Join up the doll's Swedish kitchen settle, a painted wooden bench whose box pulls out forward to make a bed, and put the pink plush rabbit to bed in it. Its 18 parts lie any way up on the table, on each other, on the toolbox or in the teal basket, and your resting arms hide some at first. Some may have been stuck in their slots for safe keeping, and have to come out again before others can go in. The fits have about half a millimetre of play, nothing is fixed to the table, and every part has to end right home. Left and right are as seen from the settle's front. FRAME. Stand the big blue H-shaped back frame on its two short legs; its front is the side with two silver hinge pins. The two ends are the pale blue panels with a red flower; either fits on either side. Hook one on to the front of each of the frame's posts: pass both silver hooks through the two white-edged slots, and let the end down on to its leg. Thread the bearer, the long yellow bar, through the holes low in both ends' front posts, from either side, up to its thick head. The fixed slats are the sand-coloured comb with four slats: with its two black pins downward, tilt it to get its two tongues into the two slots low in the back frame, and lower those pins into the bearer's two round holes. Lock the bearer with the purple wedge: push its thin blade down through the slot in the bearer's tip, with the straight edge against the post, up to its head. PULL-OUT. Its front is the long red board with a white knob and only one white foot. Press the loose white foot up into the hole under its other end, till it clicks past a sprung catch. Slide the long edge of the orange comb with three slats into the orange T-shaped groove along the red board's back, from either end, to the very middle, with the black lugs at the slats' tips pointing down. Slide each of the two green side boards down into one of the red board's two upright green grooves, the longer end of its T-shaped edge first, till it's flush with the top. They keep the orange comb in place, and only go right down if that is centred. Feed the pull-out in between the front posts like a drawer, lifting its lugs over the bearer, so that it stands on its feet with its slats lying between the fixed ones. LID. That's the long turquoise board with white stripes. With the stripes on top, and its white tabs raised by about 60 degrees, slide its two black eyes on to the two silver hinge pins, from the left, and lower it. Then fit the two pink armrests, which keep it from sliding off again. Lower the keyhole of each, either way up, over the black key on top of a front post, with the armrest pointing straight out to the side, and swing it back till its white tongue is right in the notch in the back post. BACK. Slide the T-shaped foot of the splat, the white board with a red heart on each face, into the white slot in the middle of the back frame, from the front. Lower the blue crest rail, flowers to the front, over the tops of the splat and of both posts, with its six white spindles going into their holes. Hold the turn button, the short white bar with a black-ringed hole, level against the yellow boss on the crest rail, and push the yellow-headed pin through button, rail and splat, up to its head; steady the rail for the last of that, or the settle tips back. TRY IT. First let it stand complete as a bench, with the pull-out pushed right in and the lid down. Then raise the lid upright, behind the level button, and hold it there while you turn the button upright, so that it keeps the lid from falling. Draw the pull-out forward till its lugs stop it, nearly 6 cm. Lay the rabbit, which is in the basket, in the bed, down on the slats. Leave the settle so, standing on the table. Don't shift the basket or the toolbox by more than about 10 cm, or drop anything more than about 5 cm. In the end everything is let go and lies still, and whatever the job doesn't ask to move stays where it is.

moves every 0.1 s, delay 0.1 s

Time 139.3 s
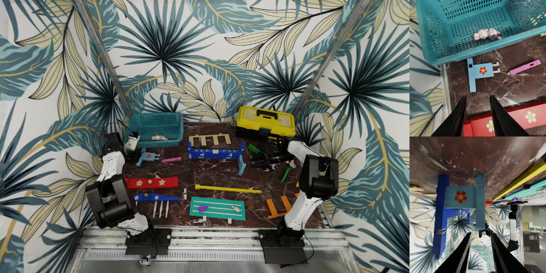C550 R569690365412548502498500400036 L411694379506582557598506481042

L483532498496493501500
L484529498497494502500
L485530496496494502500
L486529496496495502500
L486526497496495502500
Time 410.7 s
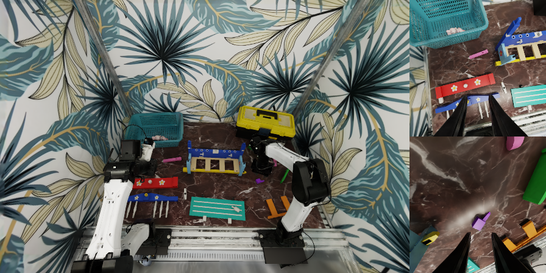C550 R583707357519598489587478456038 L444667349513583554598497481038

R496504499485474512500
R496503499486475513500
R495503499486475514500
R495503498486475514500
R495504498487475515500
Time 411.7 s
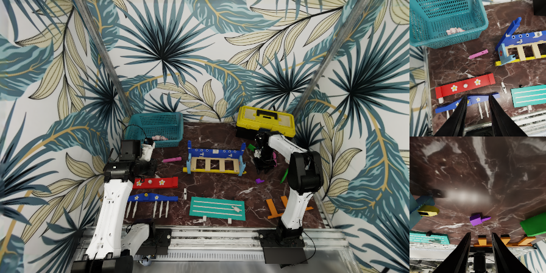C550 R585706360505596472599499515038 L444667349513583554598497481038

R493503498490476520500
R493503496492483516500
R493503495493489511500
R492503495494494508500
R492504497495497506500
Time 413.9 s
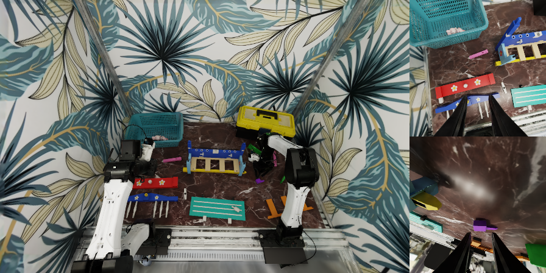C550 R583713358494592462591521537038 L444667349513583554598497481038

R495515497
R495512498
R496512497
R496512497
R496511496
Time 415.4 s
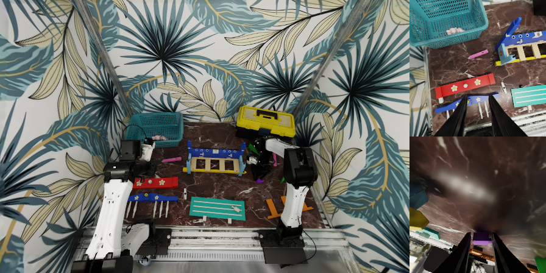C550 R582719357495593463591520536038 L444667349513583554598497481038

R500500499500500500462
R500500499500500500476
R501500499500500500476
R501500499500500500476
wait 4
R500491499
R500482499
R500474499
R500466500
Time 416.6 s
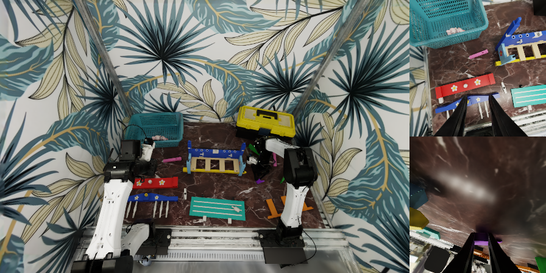C550 R582718356495592461591520535025 L444667349513583554598497481038

R501463503507502505490
R502463504513503511490
R502467502517504515490
R502474502519503517490
R500482506521501517490
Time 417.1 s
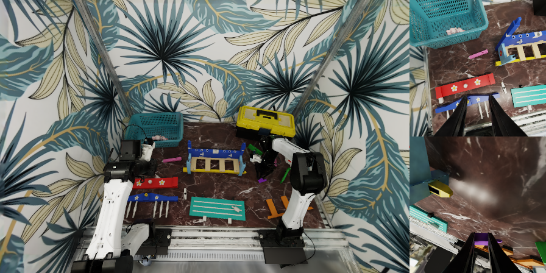C550 R582709354485594469591525533025 L444667349513583554598497481038

R497485510523499517490
R497487513526499516490
R497488515527498516490
R498488515529498515490
R498488517530497514490
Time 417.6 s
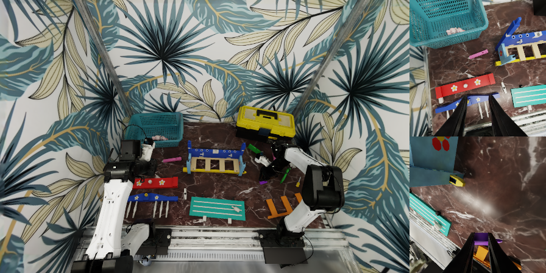C550 R583707351467594490587534537025 L444667349513583554598497481038

R498488518531497513490
R499487519532496512490
R499487520532496510490
R500486520533495509490
R500486520534495508490
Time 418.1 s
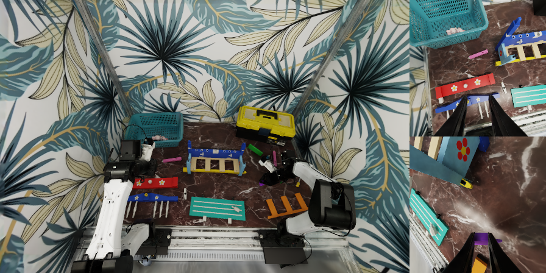C550 R583708349454588516582534546025 L444667349513583554598497481038

R501486520535495507490
R501487520535494506490
R501487520536494505490
R502488521536494503490
R503488521535494501490
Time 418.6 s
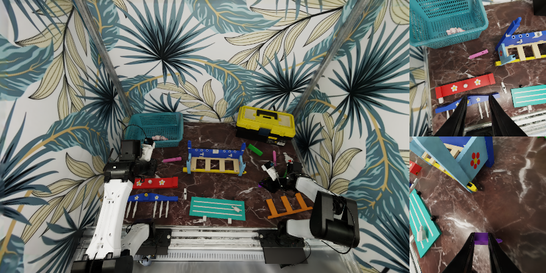C550 R583711347446575538578527557025 L444667349513583554598497481038

R503485522531494500490
R504484522528495499490
R505485521527495498490
R505488518525496498490
R504490516523496498490
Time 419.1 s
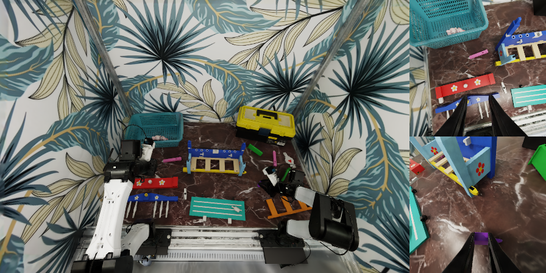C550 R583713348444563553575514564025 L444667349513583554598497481038

R504489516519496498490
R504486516516497498490
R505485515513498498490
R504487512510498498490
R504488510508499499490
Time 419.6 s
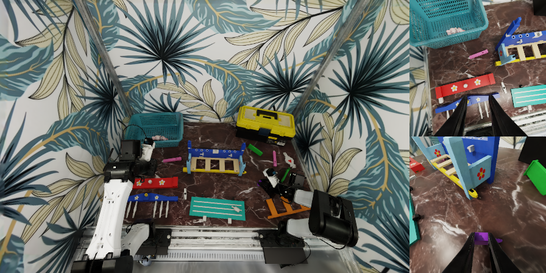C550 R584714349443557559574506567025 L444667349513583554598497481038

R503489510508499499490
R503490509506499499490
R502492507505499499490
R502494505503500499490
R502495505
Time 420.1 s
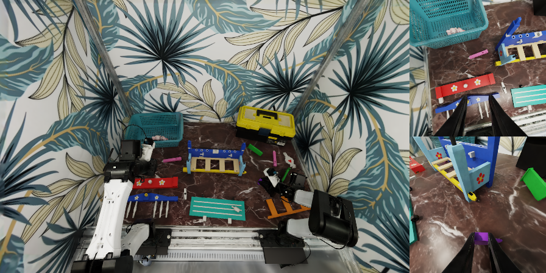C550 R584712350442555561573502568025 L444667349513583554598497481038

R502496504
R501497503
R501498502
hold
hold
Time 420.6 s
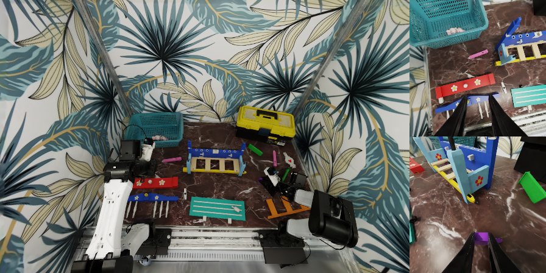C550 R584711351443554562573500568025 L444667349513583554598497481038

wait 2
R500504499
R500507500
R500509499
R500512498
R499514496497500500490
R499515495497500500490
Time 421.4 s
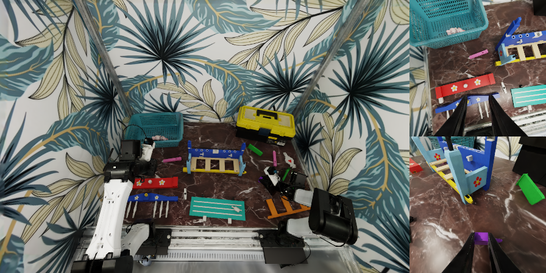C550 R585711352443553563573498568025 L444667349513583554598497481038

R499515494497500500490
R499514494497500500490
R498514493497500500490
R498514493497500500490
R498514492497500500490
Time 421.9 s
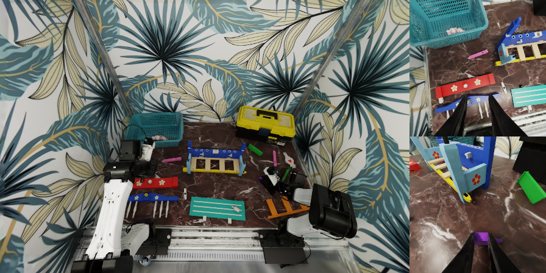C550 R585713353443553563573498568025 L444667349513583554598497481038

R498514492496500500490
R498513492497500500490
R498512492497500500490
R498511492497500500490
R498511492496500500490
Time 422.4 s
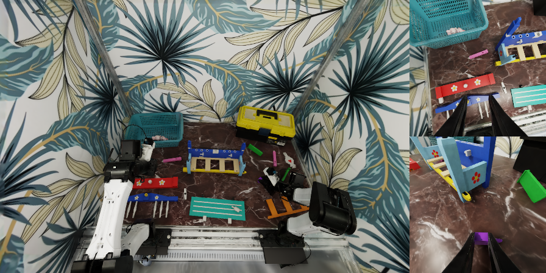C550 R585714353443553563573498568025 L444667349513583554598497481038

R498511491496500500490
R498511491496500500490
R498509492497500500490
R499506496
R500500500500500500490
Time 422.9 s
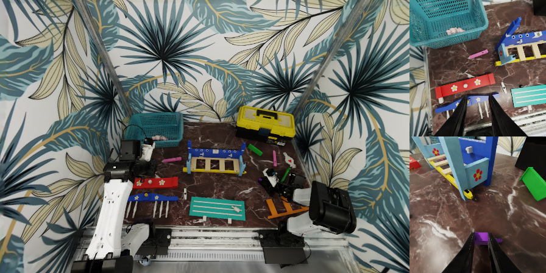C550 R585715352443553562573499568025 L444667349513583554598497481038

hold
hold
hold
R500500500500500500518
R500500500500500500518
R500500500500500500516
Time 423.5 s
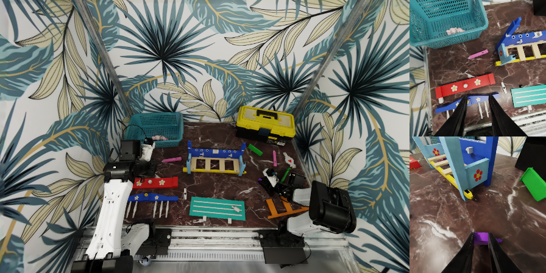C550 R585715352443553562573498569033 L444667349513583554598497481038

hold
hold
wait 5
R506495494
R512490488
R515485483
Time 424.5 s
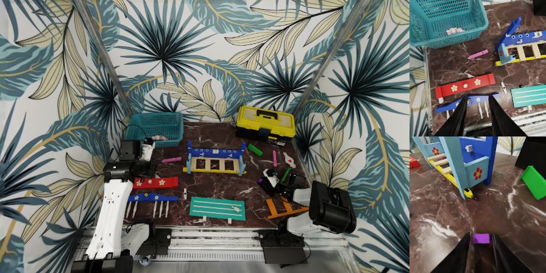C550 R586716351444554562574499568041 L444667349513583554598497481038

R513480481
R503481487494498503493
R494482491486499504493
R489484495480502505500
R490488495476506504500
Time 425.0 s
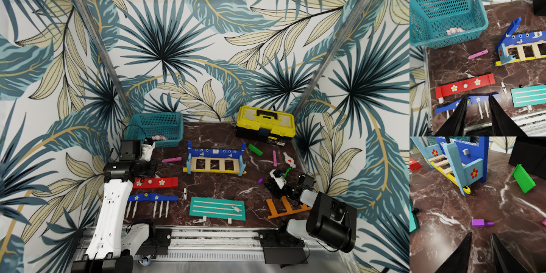C550 R591710347445558561575502566035 L444667349513583554598497481038

R493492494474510503500
R495494494473513502500
R497494495473514500500
R498493496474516499500
R499493497476517497500
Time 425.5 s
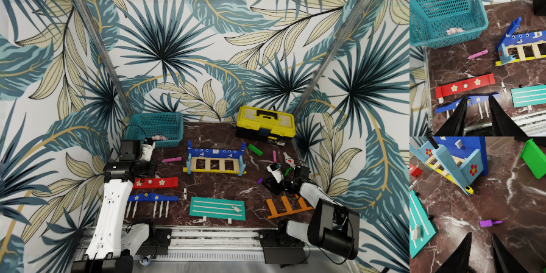C550 R587707347449572546580522556035 L444667349513583554598497481038

R499493497476518496500
R500493498478519495500
R500493499479520493500
R501495498480522492500
R501497498481522491500
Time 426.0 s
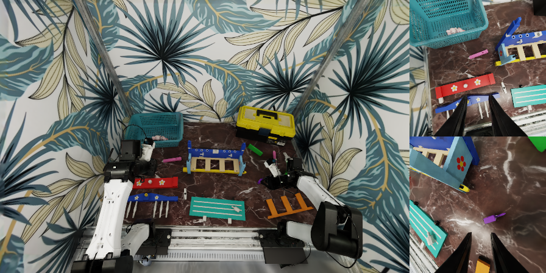C550 R585705346460586532589529534035 L444667349513583554598497481038

R502498499483524490500
R502497500485524488500
R502496501487525487500
R503495502490526486500
R504496502493527485500
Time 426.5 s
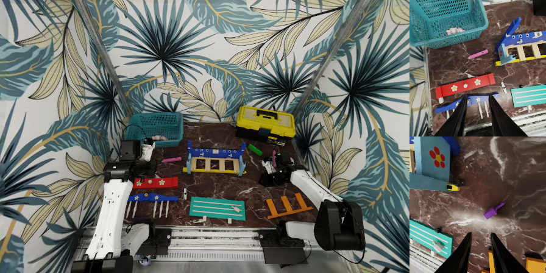C550 R583705346478595520597521508035 L444667349513583554598497481038

R504495502495527484500
R504495503498527484500
R504494505501527483500
R504494505504528483500
R504493506507527483500
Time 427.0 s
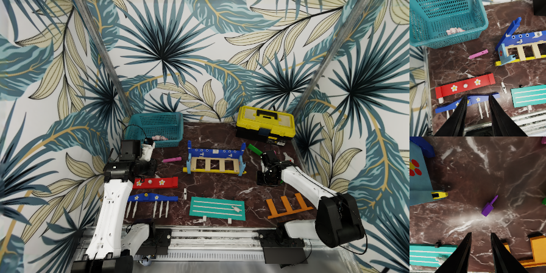C550 R580706345500599516598503482035 L444667349513583554598497481038

R505493507510527483500
R505493508513526484500
R505493508516525485500
R504493509519525485500
R504495508522523486500
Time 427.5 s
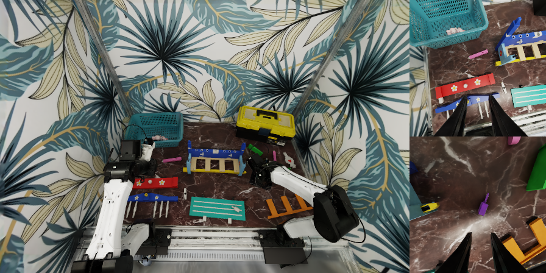C550 R578707345523595521590487458035 L444667349513583554598497481038

R504498508523522487500
R506499507525520489500
R506500508525519491500
R506498508522515493500
R504497509522513495500
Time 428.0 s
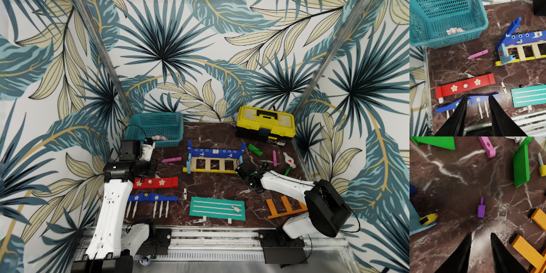C550 R576709344540585534578487439035 L444667349513583554598497481038

R503497508522511495500
R502498507521509495500
R503497506517507496500
R504494507513506497500
R504492506509504498500
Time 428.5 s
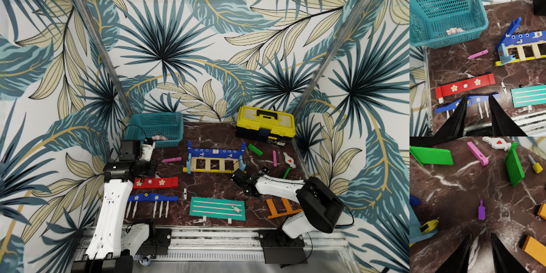C550 R576711345547577544571496430035 L444667349513583554598497481038

R504493505507503497500
R504493504505502497500
R504494503505501497500
R503495503504501497500
R502496501502500498500
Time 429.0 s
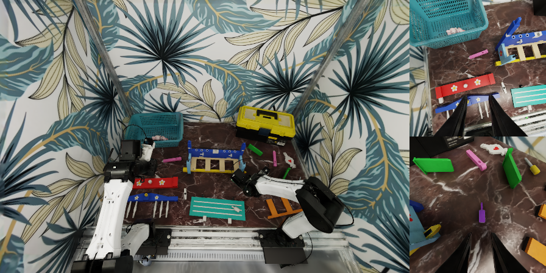C550 R576710346549574547569500428035 L444667349513583554598497481038

R501498500
hold
hold
hold
R506506504
R511512508500499499500
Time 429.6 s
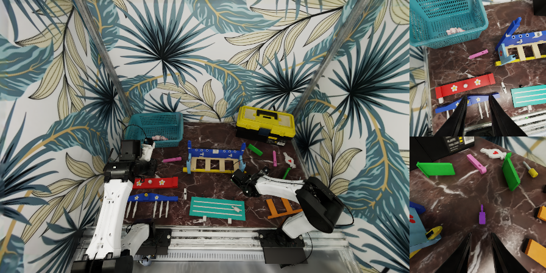C550 R577710346550572548569500428035 L444667349513583554598497481038

R513515511
R509511511
R504509512
R503508512
R505509510
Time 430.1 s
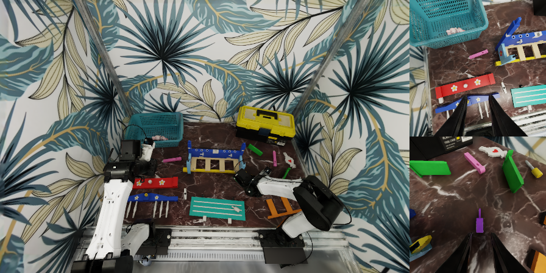C550 R580714348551572548569500428035 L444667349513583554598497481038

R505509509
R504508509
R502506507
R503506507
R503507507
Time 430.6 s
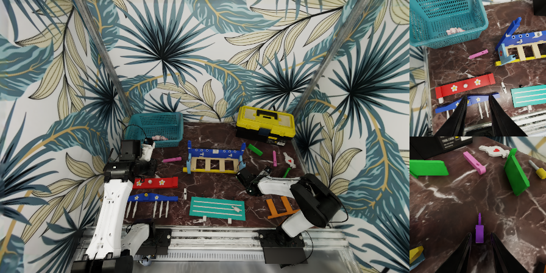C550 R583716350551571549569500428035 L444667349513583554598497481038

R503507505
R501505503
R499504503
R499503502
R499503502
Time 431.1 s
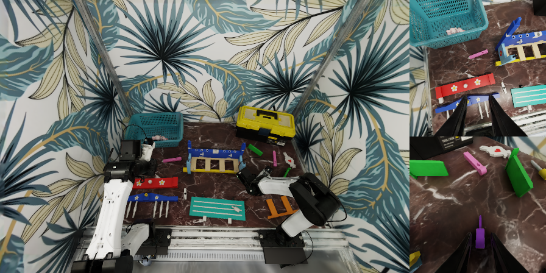C550 R583717352551571549570500428035 L444667349513583554598497481038

R500503501
R500503501
R499503500
R498503500
R499502500
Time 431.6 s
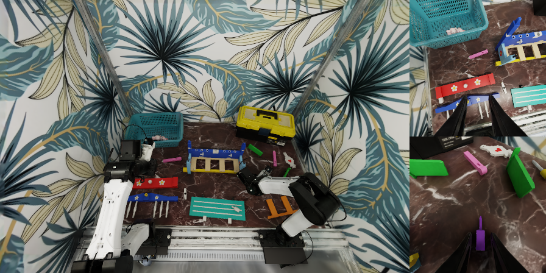C550 R584718352550571549570499429035 L444667349513583554598497481038

hold
hold
R500500500500500500465
R500500500500500500465
R500500499500500500487
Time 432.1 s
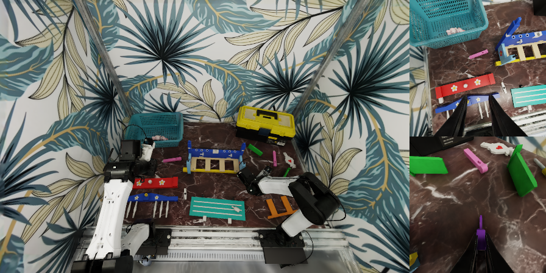C550 R583718352550572548570499429013 L444667349513583554598497481038

R500499500501500500489
R500499500501500500489
R500500500500500500489
hold
hold
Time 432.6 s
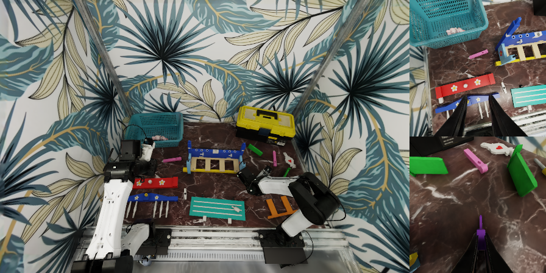C550 R584718352550572549570499429012 L444667349513583554598497481038

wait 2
R500491500
R500482500
R500473500
R499467502
R494462505498502507490
R492460505493505512490
R491462504489507517490
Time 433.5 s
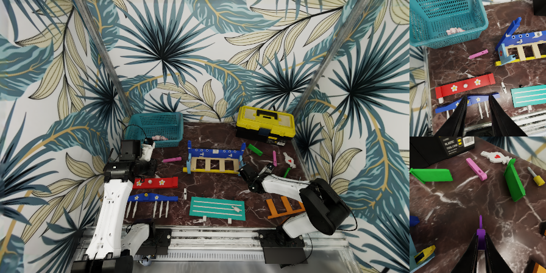C550 R583709352548574548570501428012 L444667349513583554598497481038

R490466501487508519490
R490475495485508520490
R489480493485508521490
R488484494485509522490
R487487495485509522490
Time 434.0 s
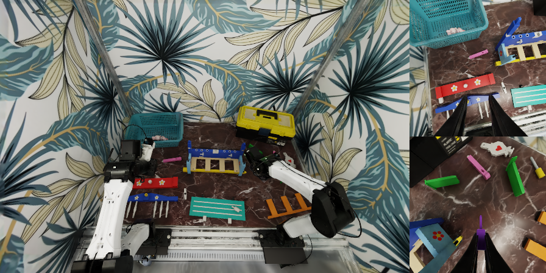C550 R580696357532588534561508421012 L444667349513583554598497481038

R485491497486509523490
R484493497486509523490
R483494498487510523490
R482493499488510524490
R482494500488511524490
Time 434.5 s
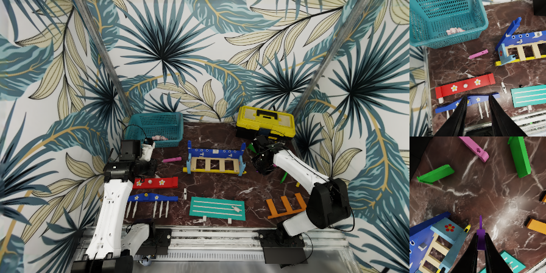C550 R577693358510598518548511413012 L444667349513583554598497481038

R482493501489511524490
R481493502489511524490
R481493502490511524490
R481493502490511525490
R481493503490511525490
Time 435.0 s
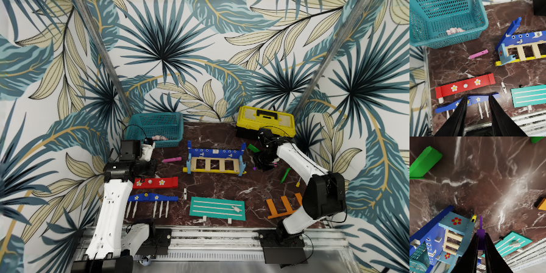C550 R574693360485599506532511406012 L444667349513583554598497481038

R480494504491511525490
R479495505491511525490
R479498506492511526490
R480501508492512526490
R481505508493512526490
